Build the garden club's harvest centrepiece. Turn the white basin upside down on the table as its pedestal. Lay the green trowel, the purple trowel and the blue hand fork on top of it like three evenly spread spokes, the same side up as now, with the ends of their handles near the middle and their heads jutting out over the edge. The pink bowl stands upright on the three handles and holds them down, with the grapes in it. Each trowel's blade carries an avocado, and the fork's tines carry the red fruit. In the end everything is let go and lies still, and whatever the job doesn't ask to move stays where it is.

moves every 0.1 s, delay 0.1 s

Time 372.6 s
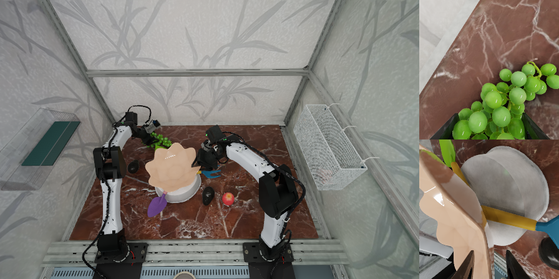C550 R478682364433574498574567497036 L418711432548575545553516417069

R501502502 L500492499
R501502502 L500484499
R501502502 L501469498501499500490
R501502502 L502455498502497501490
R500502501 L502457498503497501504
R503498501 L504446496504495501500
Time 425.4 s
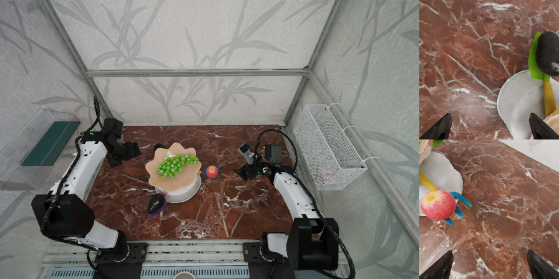C550 R530683365445564553569500572084 L409674369499594535589485543086

L473509482507509510500
L474509482507508511500
L476509484507508511500
L482507491505507509500
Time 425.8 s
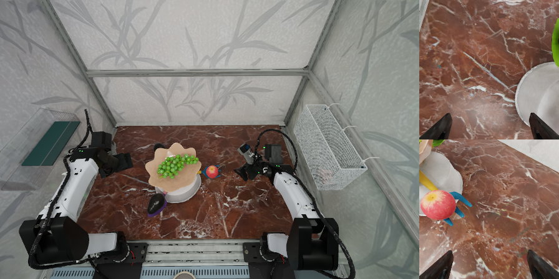C550 R530683365445564553569500572084 L402677358494591540592489538086

L484505495505506508500
L485505498504506507500
L485507496503505507500
L487505497503505506500
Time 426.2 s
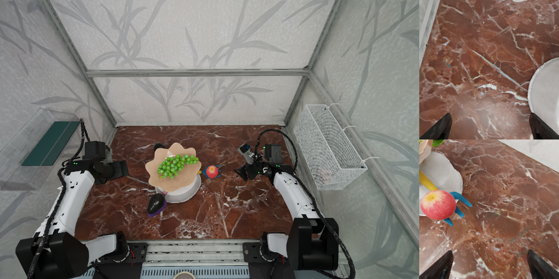C550 R530683365445564553569500572084 L398679352491589544594493534086

L491502501503504505500
L492502502503504504500
L493502503503504504500
L492504501502503504500
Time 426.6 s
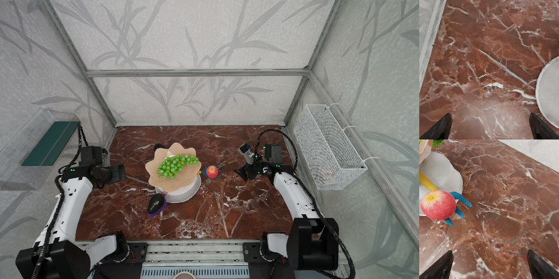C550 R530683365445564553569500572084 L396680349489588546595496532086

L493504501502503503500
L493503502502503503500
L494502505502503502500
L496501507502503502500
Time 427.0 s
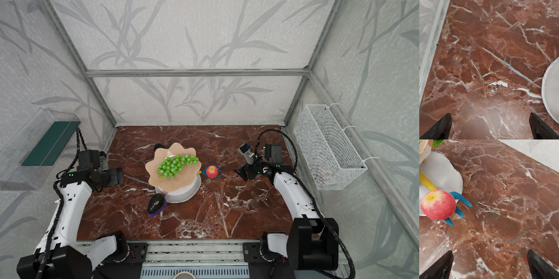C550 R530683365445564553569500572084 L394681347487587547595498531086

L497500508501502501500
L498500508
L498500508
L498500508
L498500508
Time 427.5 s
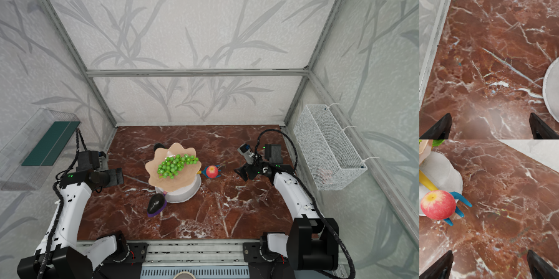C550 R530683365445564553569500572084 L394681347487587548595498530086

L498500506
L498499504
L499497503
L500497502
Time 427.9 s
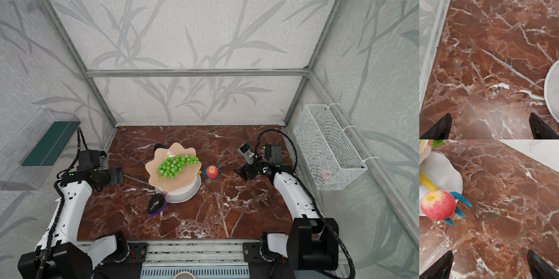C550 R530683365445564553569500572084 L393682348487587548596498529086

L500498501
L500498501
L500498501
L500498501
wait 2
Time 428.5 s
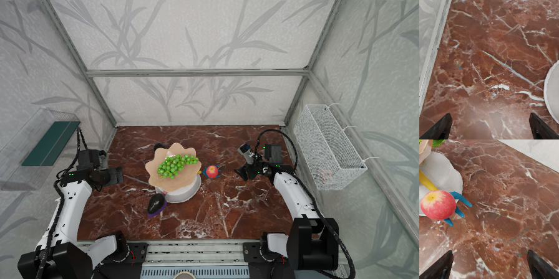C550 R530683365445564553569500572084 L393682349487587548596498529086

hold
hold
hold
hold
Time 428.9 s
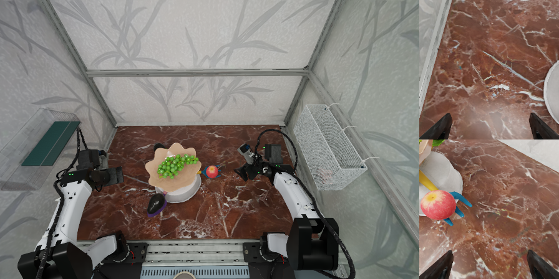C550 R530683365445564553569500572084 L393682349487587548596498529086

hold
hold
hold
hold
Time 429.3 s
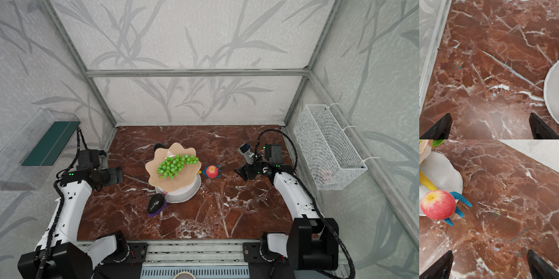C550 R530683365445564553569500572084 L393682349487587548596498529086

hold
hold
hold
hold
